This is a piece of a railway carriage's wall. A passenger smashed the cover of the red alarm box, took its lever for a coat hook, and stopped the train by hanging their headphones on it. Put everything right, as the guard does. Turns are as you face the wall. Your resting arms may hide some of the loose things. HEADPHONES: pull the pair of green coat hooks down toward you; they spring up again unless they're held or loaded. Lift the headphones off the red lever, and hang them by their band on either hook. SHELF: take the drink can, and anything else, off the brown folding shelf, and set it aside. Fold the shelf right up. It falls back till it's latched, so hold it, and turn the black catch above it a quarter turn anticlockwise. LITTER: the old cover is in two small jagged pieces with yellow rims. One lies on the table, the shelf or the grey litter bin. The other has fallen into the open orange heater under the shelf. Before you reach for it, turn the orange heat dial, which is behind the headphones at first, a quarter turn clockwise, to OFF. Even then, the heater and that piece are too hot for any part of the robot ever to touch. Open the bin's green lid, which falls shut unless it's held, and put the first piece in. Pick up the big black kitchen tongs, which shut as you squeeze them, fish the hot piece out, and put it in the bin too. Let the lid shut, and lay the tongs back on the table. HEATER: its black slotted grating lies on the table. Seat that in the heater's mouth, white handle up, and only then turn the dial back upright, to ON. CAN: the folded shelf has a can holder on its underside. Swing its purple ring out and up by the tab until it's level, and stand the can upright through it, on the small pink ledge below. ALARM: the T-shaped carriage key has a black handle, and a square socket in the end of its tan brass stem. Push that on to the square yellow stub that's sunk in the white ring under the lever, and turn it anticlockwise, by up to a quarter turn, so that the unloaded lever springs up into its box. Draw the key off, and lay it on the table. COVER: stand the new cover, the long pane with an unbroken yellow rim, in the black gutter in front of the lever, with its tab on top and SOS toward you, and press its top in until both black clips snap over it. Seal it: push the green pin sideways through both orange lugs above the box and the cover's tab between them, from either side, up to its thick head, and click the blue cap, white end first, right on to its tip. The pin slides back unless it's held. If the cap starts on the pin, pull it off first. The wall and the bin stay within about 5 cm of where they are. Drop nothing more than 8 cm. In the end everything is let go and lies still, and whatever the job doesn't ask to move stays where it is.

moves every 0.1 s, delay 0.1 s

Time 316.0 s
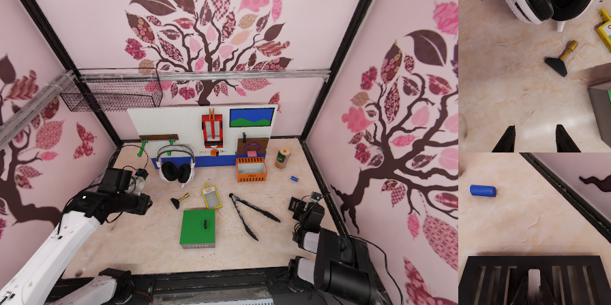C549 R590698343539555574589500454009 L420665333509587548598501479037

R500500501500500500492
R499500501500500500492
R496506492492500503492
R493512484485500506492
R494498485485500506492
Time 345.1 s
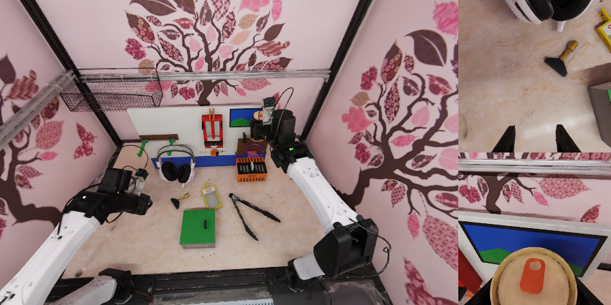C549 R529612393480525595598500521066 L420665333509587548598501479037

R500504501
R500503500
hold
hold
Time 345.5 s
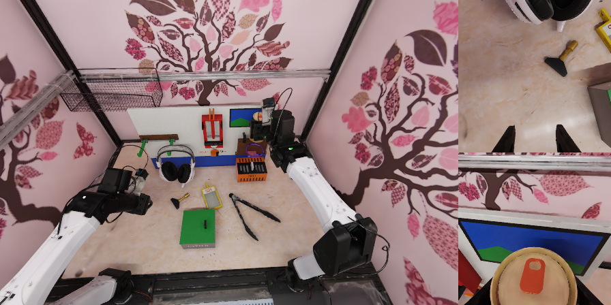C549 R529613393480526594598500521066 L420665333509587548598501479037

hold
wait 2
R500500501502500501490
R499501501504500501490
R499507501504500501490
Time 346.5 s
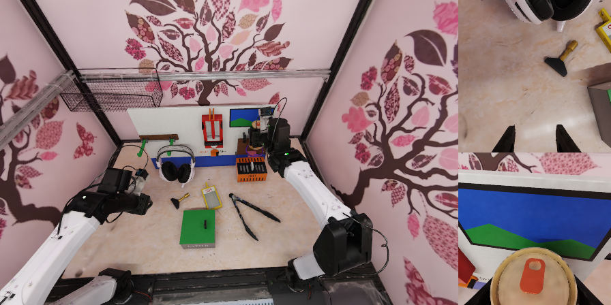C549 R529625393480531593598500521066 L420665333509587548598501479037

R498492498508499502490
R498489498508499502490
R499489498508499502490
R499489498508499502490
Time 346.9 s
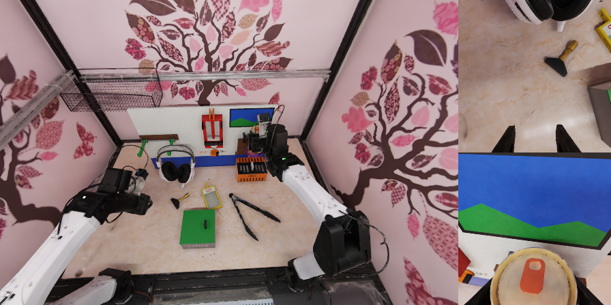C549 R529630393480532593598499521066 L420665333509587548598501479037

R499489498508499502490
R498488498508499502490
R499488498508500502490
R499490498506500502490
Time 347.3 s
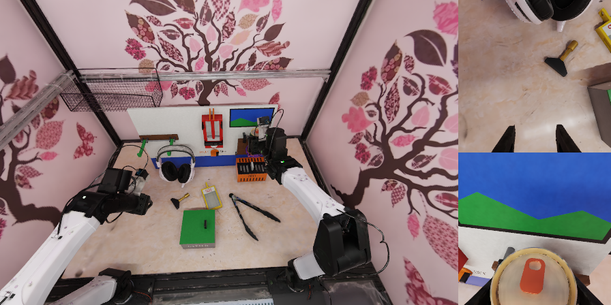C549 R529634393480530593598500521066 L420665333509587548598501479037

R499491498506500502490
R499489498506500502490
R499491498505500501490
R499492498504499501490
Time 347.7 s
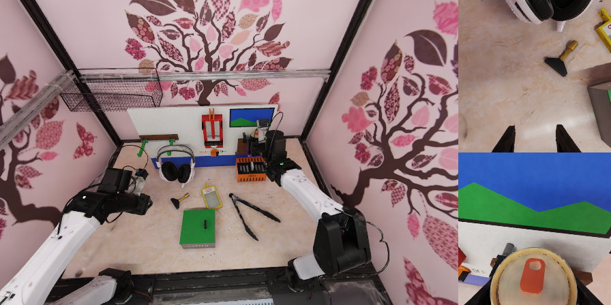C549 R529636393480530593598500521066 L420665333509587548598501479037

R499491498504500501490
R499490498504500501490
R499490498504500501490
R499490498504500501490
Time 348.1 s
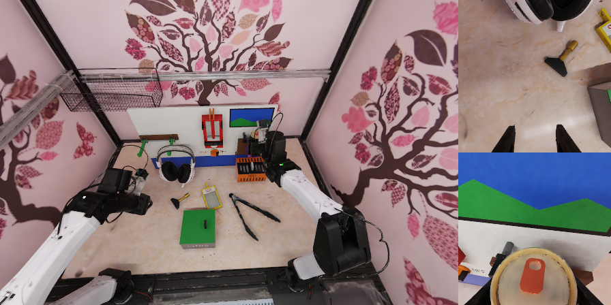C549 R529637393480530593598500521066 L420665333509587548598501479037

R499489498504500501490
R499489498504500501490
R499489498504499501490
R499489498503499501490
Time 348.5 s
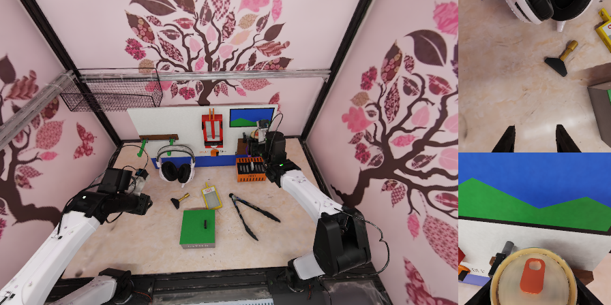C549 R529637393480530593598500521066 L420665333509587548598501479037

R499488498503499501490
R499488498503499501490
R499490499
R499494500
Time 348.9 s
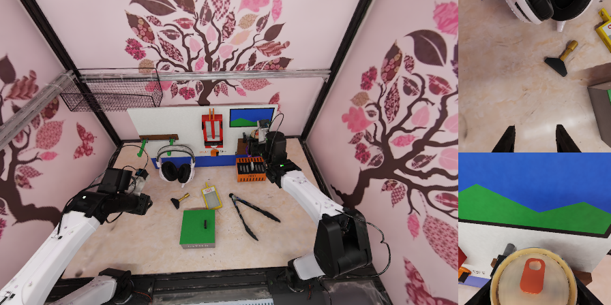C549 R529635393480528594598500521066 L420665333509587548598501479037

R499498500
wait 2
R499500502501500500490
R499501502503500501490
R500505503
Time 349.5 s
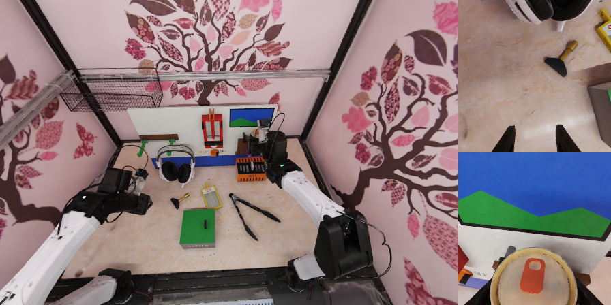C549 R529634392480526594598500521066 L420665333509587548598501479037

R499511502
R500519502
R500523502
R499524502
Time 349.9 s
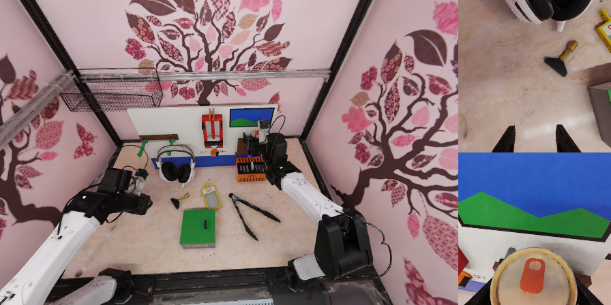C549 R529635392479523595598500521066 L420665333509587548598501479038

R500525503
R499526504
R499527505
R499527505497500499490
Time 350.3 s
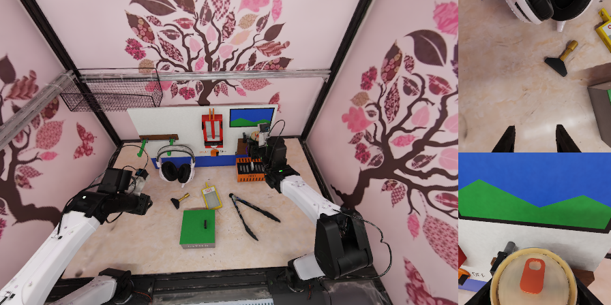C549 R529638392479521595598500521066 L420665333509587548598501479038

R499525505496500499490
R500525504496500499490
R500525503496500499490
R500528503495501499490
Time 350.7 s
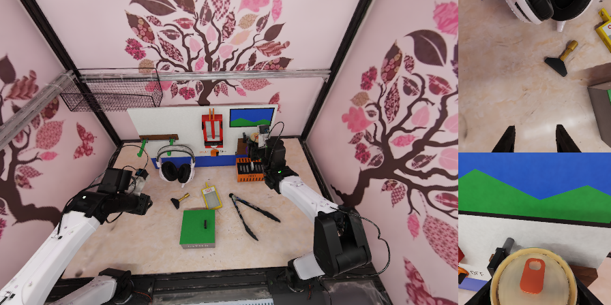C549 R529640392479522595598500521066 L420665333509587548598501479038

R500528503494501499490
R500526503495500499490
R500524503495500499490
R500523503495500499490
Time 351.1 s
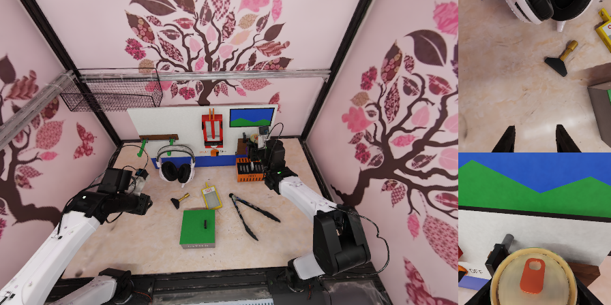C549 R529641392479522595598500521066 L420665333509587548598501479038

R500522503495501499490
R500522503496501499490
R500519502496500499490
R500513501497500499490
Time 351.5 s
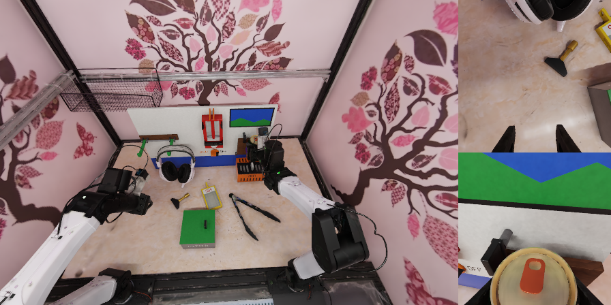C549 R529645393479525595598500521066 L420665333509587548598501479038

R500504500
R500503500
R500503500
R500503500
R500503500
R500503500
R500503500
R500503500
R500502500
R500502500
R500503500
R500503500
R500503500
R500502500
R500503500
R500503500
R500502500
R500502500
R500502500499500500519
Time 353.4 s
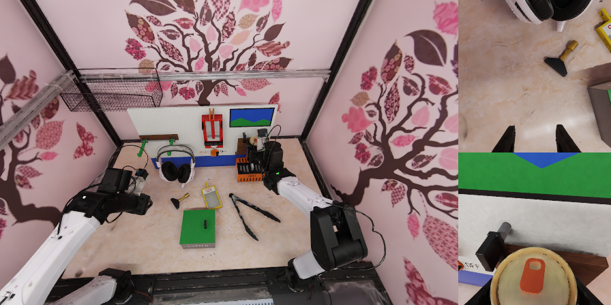C549 R529646393479526594598500521066 L420665333509587548598501479038

R500502500499500500519
R500503499499500500514
R500505498
R501506498
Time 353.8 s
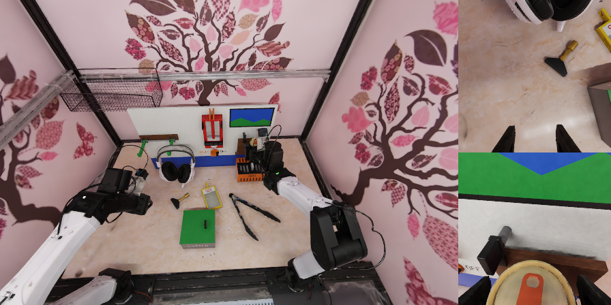C549 R529645393479524595598500521083 L420665333509587548598501479038

R500506498
R502508490496500499500
R504509482494500499500
R507503467495500499500
R510494453497501499500
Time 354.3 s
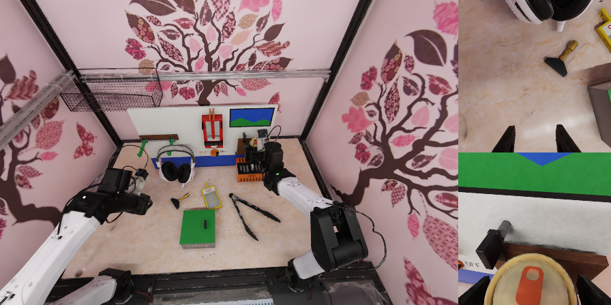C549 R529647392479527594598500521083 L420665333509587548598501479038

R503484451500503507492
R496481455502506515492
R485485469503508526482
R481490479502511534486
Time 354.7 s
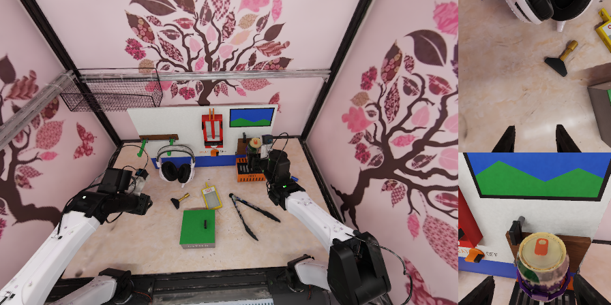C549 R528640378478522595598507521072 L420665333509587548598501479038

R479491488503512540485
R480487490504514543491
R480490494505514545489
R479496498505513546493
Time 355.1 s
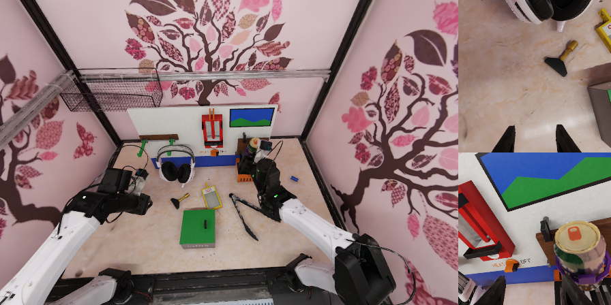C549 R517637372478513597591540515053 L420665333509587548598501479038

R478507503504512547490
R478512505504511547493
R477518509504510547491
R476522510505509546494
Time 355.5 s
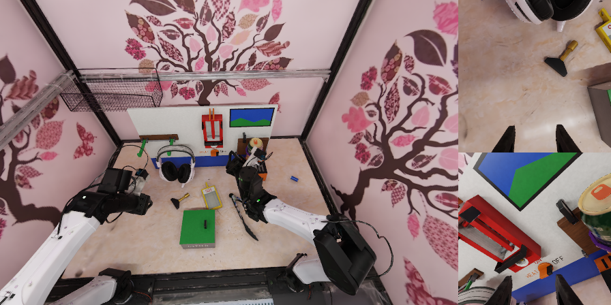C549 R506641373483505598568573508040 L420665333509587548598501479038

R474530514504508545494
R471533517504508545500
R468534521503508544500
R466537522503508543500
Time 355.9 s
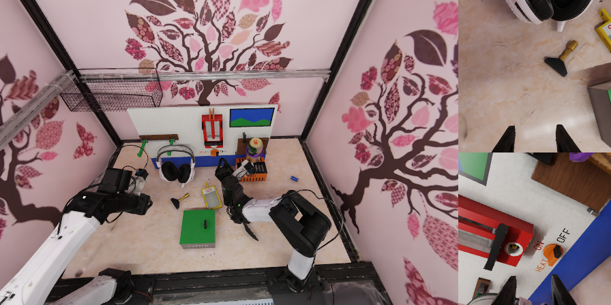C549 R494658377488503599538593502034 L420665333509587548598501479038

R472533527501507535500
R479530532500506528500
R491514531500505519500
R498503528501503512500
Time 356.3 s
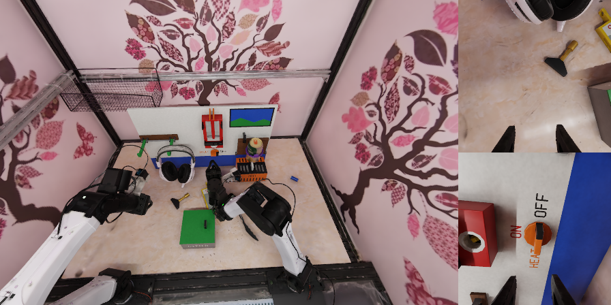C549 R484671384492502600510600499034 L420665333509587548598501479038

R506500518500503506500
R507502511
R503507505
R502508503497500498500
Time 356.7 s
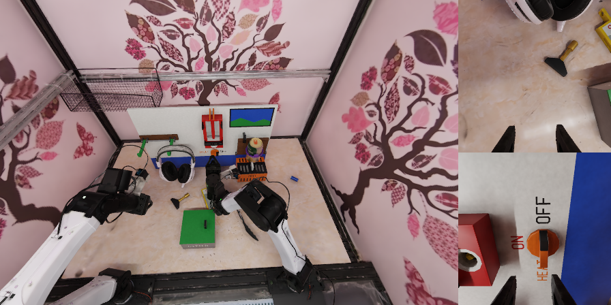C549 R483670390495498600498600501034 L420665333509587548598501479038

R501508503497500498500
R501508503497500497500
R501507502498500498500
R501506502
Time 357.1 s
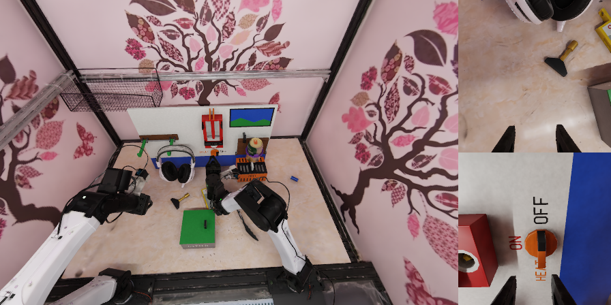C549 R483670390495500600498600500034 L420665333509587548598501479038

R501504502
R501502501
hold
hold
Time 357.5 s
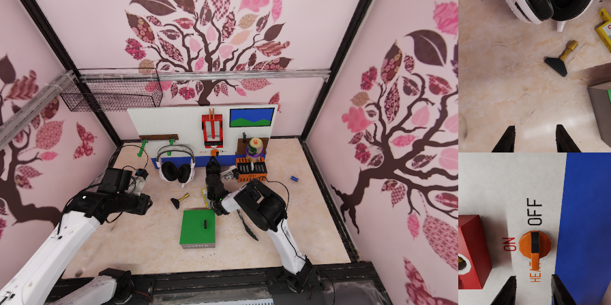C549 R483672391495501600499600499034 L420665333509587548598501479038

hold
R500500506500500499500
R501502512499500498500
R502503517
R502505517
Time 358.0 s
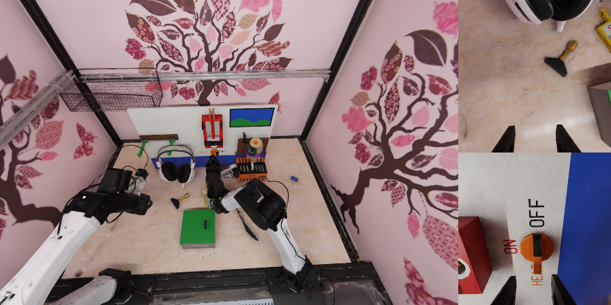C549 R483671393495501600499600499034 L420665333509587548598501479038

R501505515
R499504512
R499503507
R499502506
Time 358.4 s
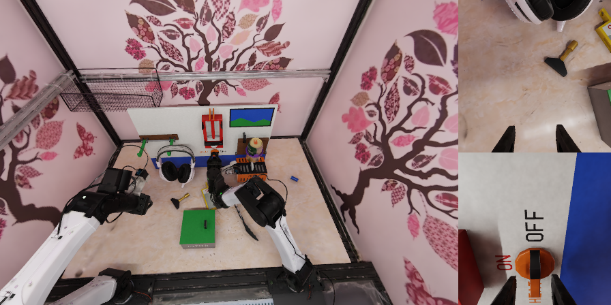C549 R484672398496501600500600499034 L420665333509587548598501479038

R500500506500500500500
R500499508
R501498508
R501500506501500500500
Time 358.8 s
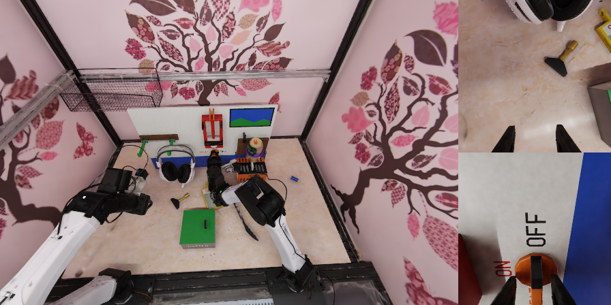C549 R484672400495501600500600499034 L420665333509587548598501479038

R500501503
R499502501
R499500500501500500495
R499497500501500500495
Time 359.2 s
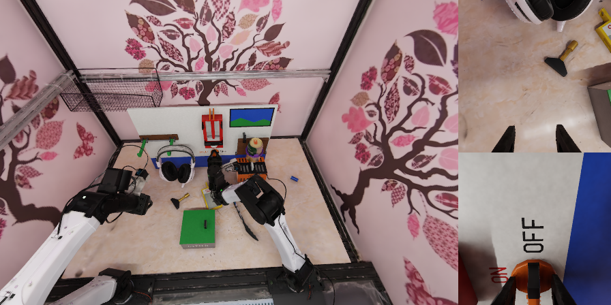C549 R484672402496501600500600499033 L420665333509587548598501479038

R499497500501500500490
R499497500501500500490
R499498499501500500490
R499498499501500500490
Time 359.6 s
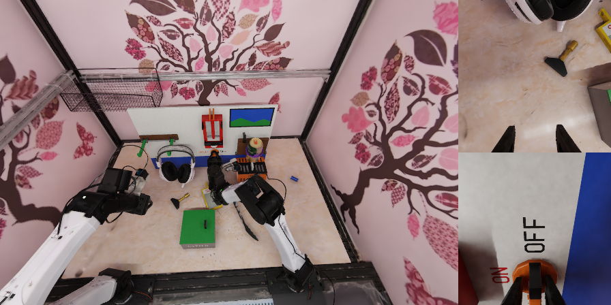C549 R484672402496501600500600499020 L420665333509587548598501479038

R500499499500500500491
R501500500500500500493
R501499500500500500494
R500498500500500501495
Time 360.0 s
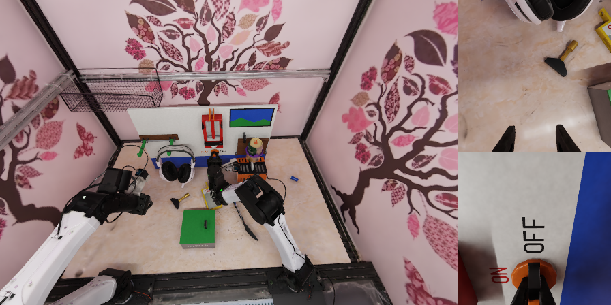C549 R484672402496501600500600499009 L420665333509587548598501479038

R500498499500500501495
R500498500500500501495
R500498500501500495505
R500498500501500489500
R500498500501500472500
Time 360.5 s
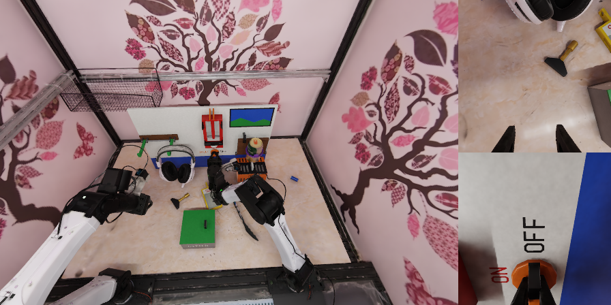C549 R484672402496501600502600499009 L420665333509587548598501479038

R500498500501501457500
R500498499502501441500
R500499499502501430500
R501499500502501424500
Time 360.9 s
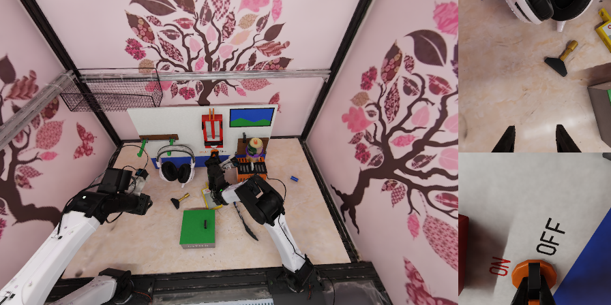C549 R484672402496501600540592501009 L420665333509587548598501479038

R500499500502502420500
R500500499502502424500
R500500499501502428500
R501500500501501443500
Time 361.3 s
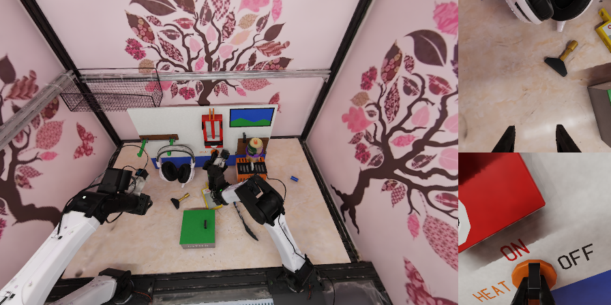C549 R483672402496500600591542504009 L420665333509587548598501479038

R501500500501501457500
R501501500500501473500
R501501499500501485500
R501501499500501492500
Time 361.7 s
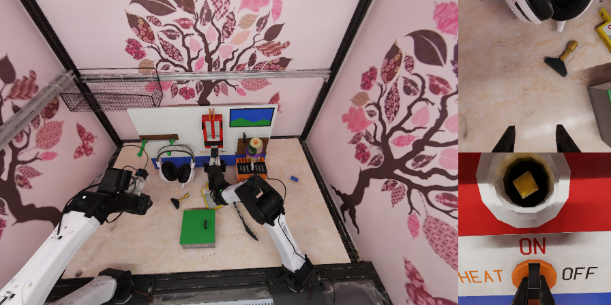C549 R482672402495500600600502505009 L420665333509587548598501479038

R502501500500501496500
R502501500
R502501500
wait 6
R501501500500500498525
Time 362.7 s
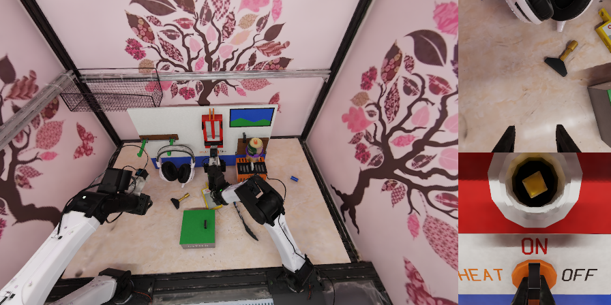C549 R482672402495499600600499505009 L420665333509587548598501479038

R501500500500500498525
R501500499500500501515
R500501499500500504500
R500501499500500505500
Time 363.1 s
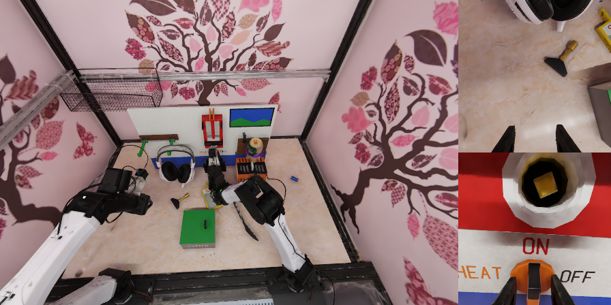C549 R483672402496499600600493504032 L420665333509587548598501479038

R500501499499499505500
R500501491499499504500
R500502483499499503500
R500510468494499498500
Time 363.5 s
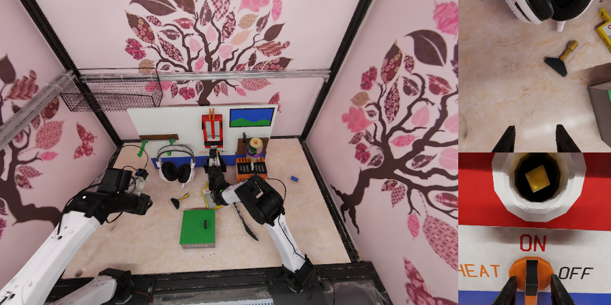C549 R483674401496501600600494504033 L420665333509587548598501479038

R498510456489499495500
R497507456483498494507
R499507463478499492507
R504508473476500493508
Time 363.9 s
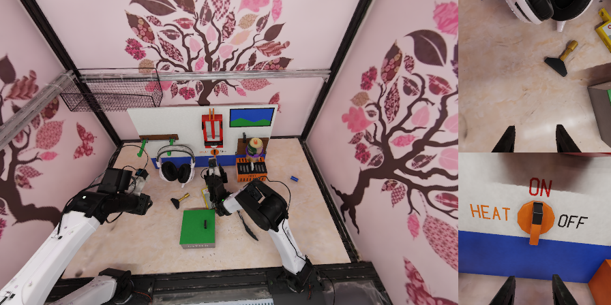C549 R483681389494514599599488507037 L420665333509587548598501479038

R507514475474500493505
R508518474473500493507
R504517472473498494505
R500511471474497495507
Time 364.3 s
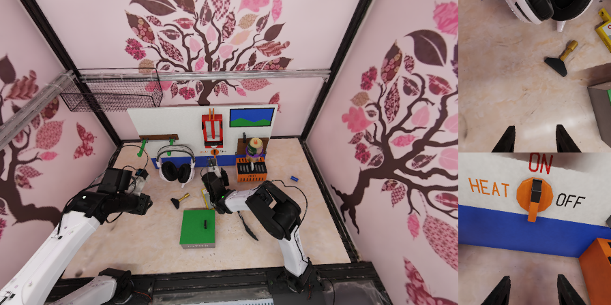C549 R486683382497535593598484509046 L420665333509587548598501479038

R498505472474497496505
R499502471474497497507
R500502469473498496505
R502504466471498496509
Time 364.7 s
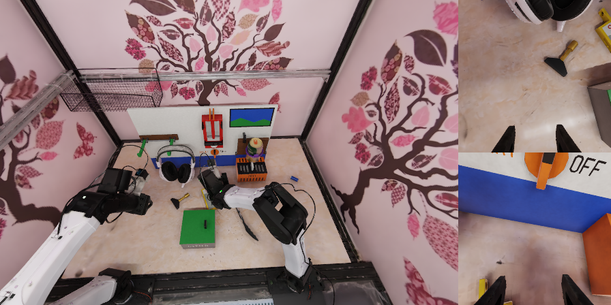C549 R486686377497556583597482515055 L420665333509587548598501479038

R502505463469498495506
R503505460467497495509
R504505458465497494506
R506509455463497493510
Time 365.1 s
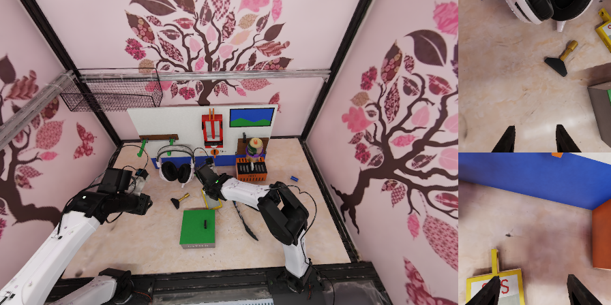C549 R484685370498575566596484521066 L420665333509587548598501479038

R508514452460497491507
R511521449457497490511
R513521446455497489508
R511517449456498490511
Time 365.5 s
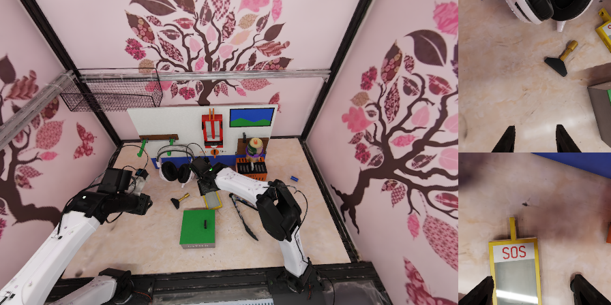C549 R481686362498591541595489529079 L420665333509587548598501479038

R508512451457497491508
R499510465467497496508
R493508477476496500500
R498505481484497500500
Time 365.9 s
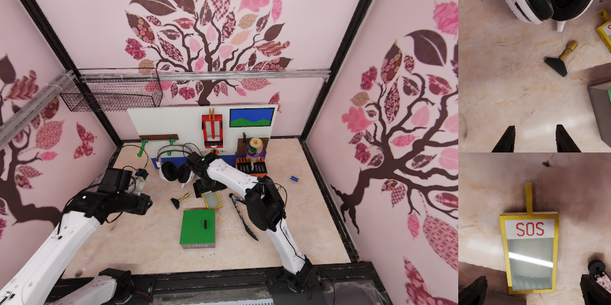C549 R478689357500599513594496534091 L420665333509587548598501479038

R503501483488497499500
R508500483490498497500
R509500485492498497500
R509500487493498497500
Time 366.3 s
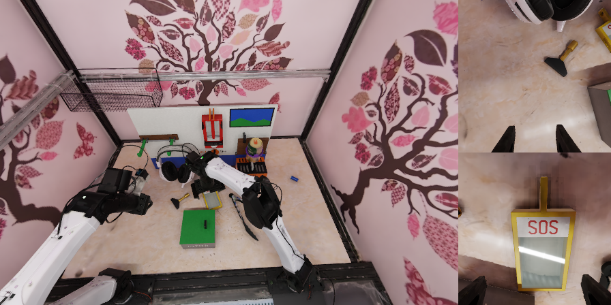C549 R476690356497600507594500535092 L420665333509587548598501479038

R510501487493498496500
R509501488494499496500
R508500490495499497500
R505500494497500498500
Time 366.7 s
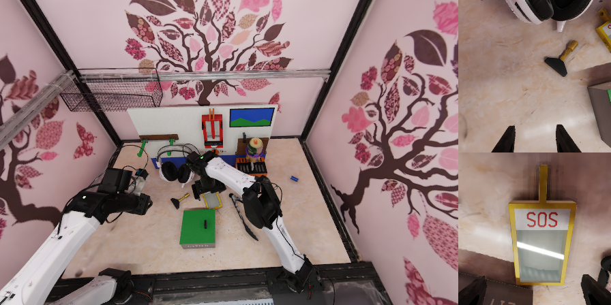C549 R477690354499600503593500536092 L420665333509587548598501479038

R503500497
hold
hold
hold
